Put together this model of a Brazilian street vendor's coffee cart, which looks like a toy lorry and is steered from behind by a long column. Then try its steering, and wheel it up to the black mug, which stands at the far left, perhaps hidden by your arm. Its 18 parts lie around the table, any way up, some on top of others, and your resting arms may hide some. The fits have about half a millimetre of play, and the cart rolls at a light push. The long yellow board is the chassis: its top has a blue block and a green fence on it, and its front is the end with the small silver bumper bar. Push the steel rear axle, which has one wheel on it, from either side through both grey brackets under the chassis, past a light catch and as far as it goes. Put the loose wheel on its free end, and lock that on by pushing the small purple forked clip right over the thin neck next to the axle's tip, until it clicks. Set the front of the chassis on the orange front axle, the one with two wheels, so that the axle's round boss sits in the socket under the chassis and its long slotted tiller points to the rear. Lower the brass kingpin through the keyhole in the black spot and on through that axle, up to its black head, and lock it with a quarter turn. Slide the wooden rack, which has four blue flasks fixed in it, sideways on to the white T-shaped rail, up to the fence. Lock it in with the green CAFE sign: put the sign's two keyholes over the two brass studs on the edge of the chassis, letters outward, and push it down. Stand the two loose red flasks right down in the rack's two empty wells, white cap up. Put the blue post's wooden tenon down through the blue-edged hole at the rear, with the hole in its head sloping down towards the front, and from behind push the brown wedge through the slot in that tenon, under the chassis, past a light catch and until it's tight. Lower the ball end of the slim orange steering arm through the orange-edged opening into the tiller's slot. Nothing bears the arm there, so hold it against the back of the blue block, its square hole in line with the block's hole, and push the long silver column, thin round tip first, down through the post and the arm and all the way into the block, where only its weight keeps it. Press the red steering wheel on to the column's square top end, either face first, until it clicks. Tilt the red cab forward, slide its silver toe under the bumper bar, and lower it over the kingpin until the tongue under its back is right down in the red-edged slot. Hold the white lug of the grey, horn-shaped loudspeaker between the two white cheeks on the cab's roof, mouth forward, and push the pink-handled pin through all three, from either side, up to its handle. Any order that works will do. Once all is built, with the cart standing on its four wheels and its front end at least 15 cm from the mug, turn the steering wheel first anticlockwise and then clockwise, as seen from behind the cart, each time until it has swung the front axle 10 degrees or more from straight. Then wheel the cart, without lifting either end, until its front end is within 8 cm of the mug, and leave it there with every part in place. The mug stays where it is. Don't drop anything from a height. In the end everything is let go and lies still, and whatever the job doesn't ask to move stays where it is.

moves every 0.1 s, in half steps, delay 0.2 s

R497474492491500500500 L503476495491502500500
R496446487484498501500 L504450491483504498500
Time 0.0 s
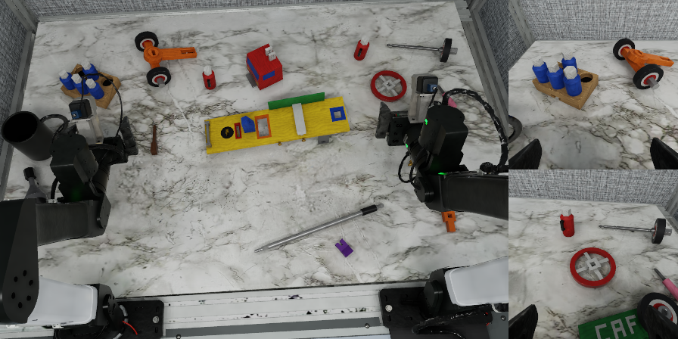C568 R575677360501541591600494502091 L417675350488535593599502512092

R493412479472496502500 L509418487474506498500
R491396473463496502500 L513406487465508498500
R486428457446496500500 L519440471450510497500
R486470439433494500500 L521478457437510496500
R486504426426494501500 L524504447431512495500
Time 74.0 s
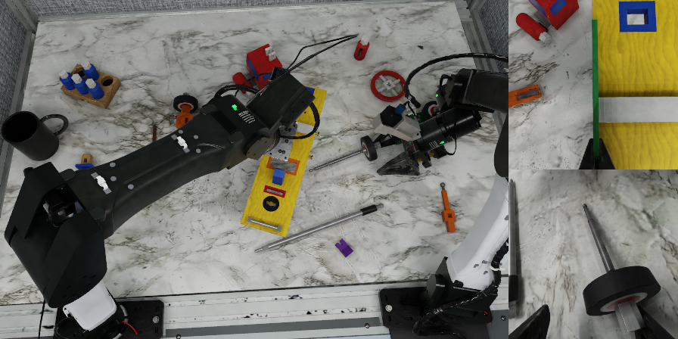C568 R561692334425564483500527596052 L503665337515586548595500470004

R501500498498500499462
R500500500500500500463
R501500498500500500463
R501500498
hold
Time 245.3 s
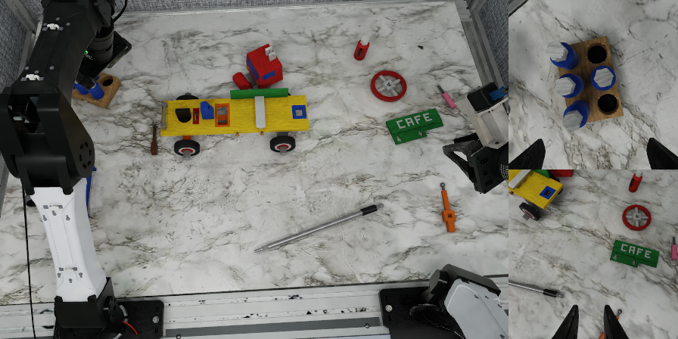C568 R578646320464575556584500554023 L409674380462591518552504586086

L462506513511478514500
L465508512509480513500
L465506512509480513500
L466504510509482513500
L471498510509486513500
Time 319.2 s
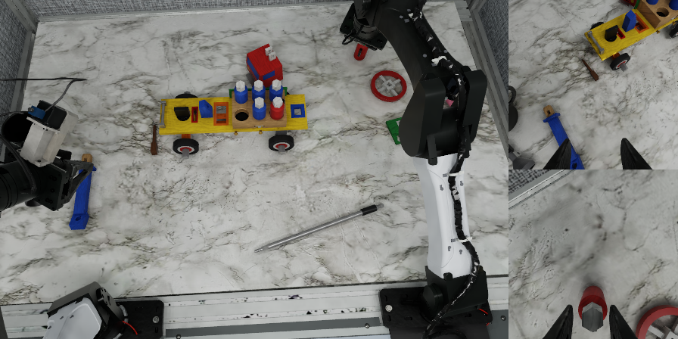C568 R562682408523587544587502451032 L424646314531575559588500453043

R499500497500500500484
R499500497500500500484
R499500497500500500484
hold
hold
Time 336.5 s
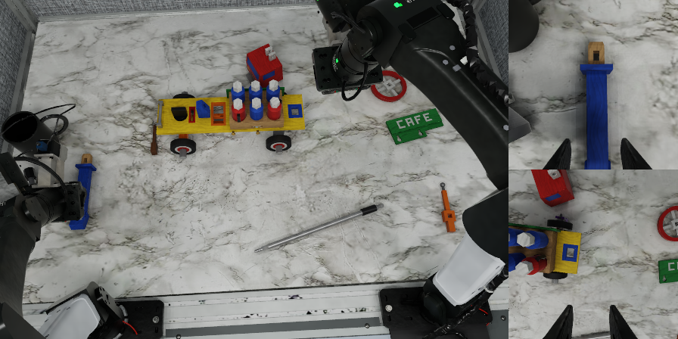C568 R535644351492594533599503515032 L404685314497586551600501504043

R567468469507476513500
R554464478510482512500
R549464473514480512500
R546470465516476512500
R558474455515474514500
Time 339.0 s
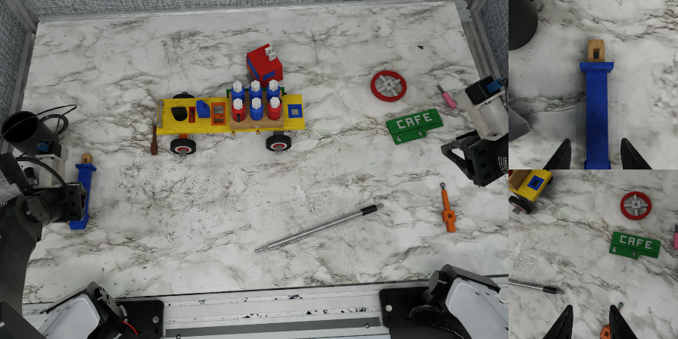C568 R579648321467579552587503550032 L404686314497586551600501505043

R485484499514490503500
R485484499513492502500
R485484499512492504500
R486484497512494504500
R487486498510494503500
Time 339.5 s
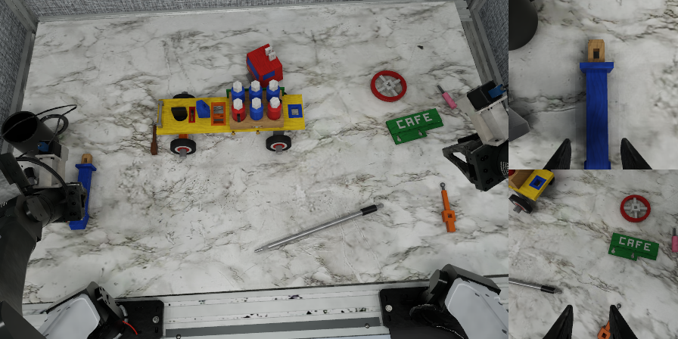C568 R579648321466577554586501552032 L404686314497586551600501505043

R492492498506496501500
R497496501
hold
hold
hold
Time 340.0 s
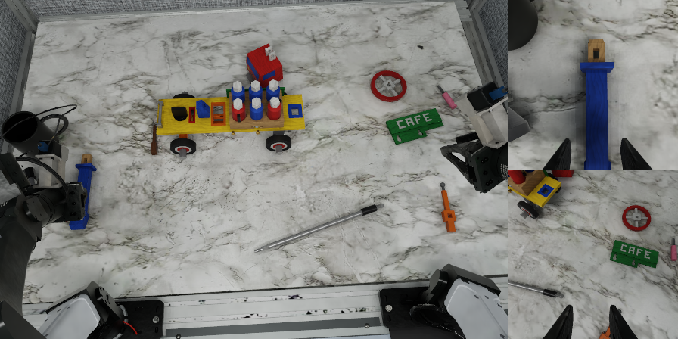C568 R578646320464575556584500554032 L404686314497586551600501505043

hold
L500514509
L501526516
L501526516501500498500
L496520521
L493512523508498502500
L495512524508498502500
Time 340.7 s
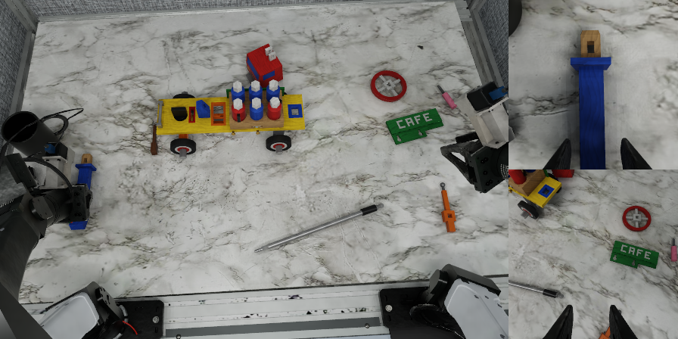C568 R578646320464575556584500554032 L405690314499588548600499504043

L496512522506500501500
L495504520505500503500
L495504520505500503500
L496504518505498503500
L496510516
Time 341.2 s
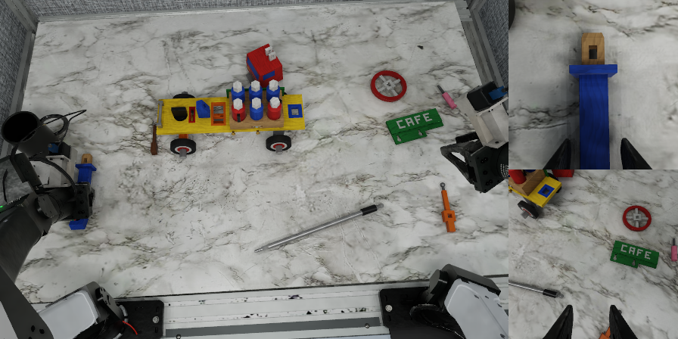C568 R578646320464575556584500554032 L404694317499587549600499504043

L497510514
L496504512
L493498510
L492496507
L493498505
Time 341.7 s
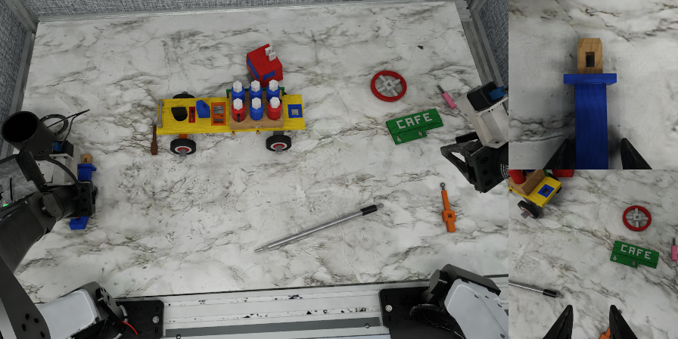C568 R578646320464575556584500554032 L405695319499586550600499503043

L494498504
L494498504
L495500502
L495500502
hold
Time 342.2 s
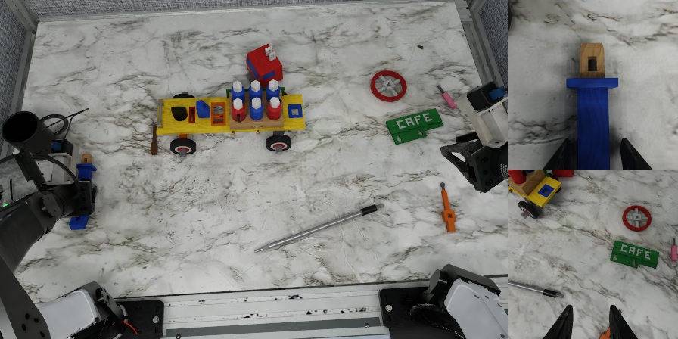C568 R578646320464575556584500554032 L404695319498586551600499504043

L498500499499500502460
L500500500500500500460
L500500500500500500478
L502498501500502500480
L502498501500502500479
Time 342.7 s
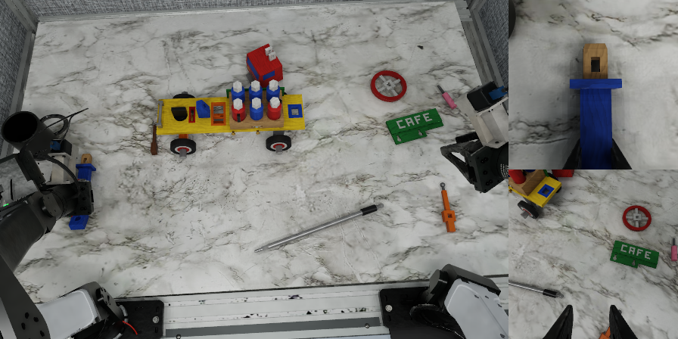C568 R578646320464575556584500554032 L404695319497586551600500505022

L502500501500502500479
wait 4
R485488508499494493512 L500472500
R471476517498486486512 L500446500
R447454530501476476506 L510418512503498495490
R435436537506472470500 L519398525508498488490
R421428537510472467500 L547402539507494472490
R416426534512476466500 L569412545506492456490
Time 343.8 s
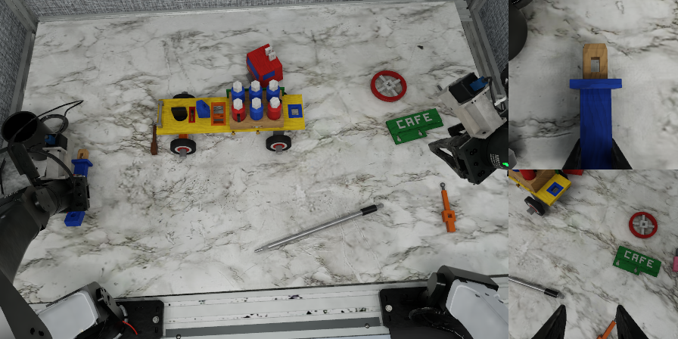C568 R569641324464578551575492566043 L404686322498585553600500504022

R424434527514482471500 L578428541503490450490
R434442521516488477500 L574440535500488451490
R444450514514494480500 L568450529496488453490
R467464513511498487500 L548466520495490464490
R462462510512498490500 L546462520497492465490
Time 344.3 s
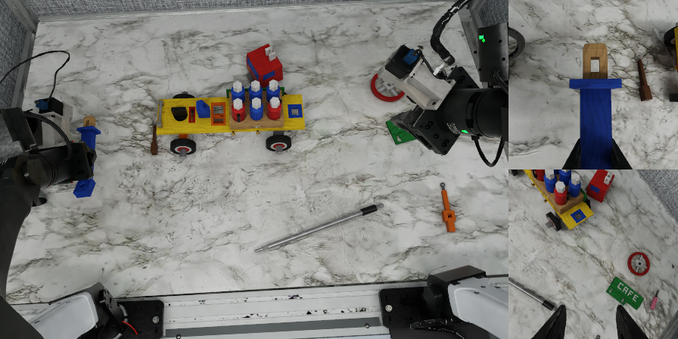C568 R552630329466580550558475578043 L415672330513582556598480506022

R455458505515496492500 L552458521495492464490
R432446502518490491500 L564450529496494462490
R452456503516494495500 L548458524497496470490
R455456505515498496500 L547458519495494469490
R450456497517496497500 L552458517492494467490
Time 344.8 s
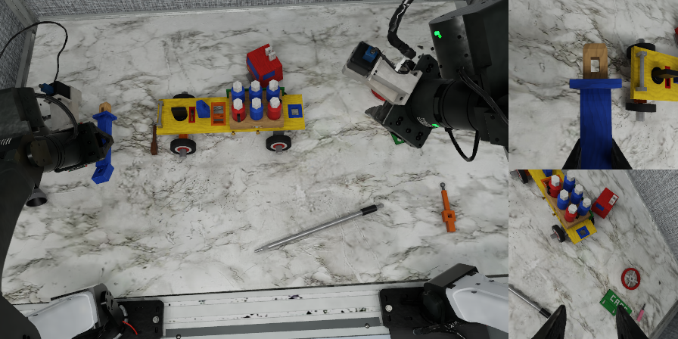C568 R539622329466578553547465581043 L426666336529579555591460510022

R431444495520492496500 L561450521492494462490
R450454497516496499500 L549458518495496470490
R453456497517498502500 L549460513491496469490
R449458490517498502500 L553460511489496468490
R432446484519492503500 L566452515487496464490
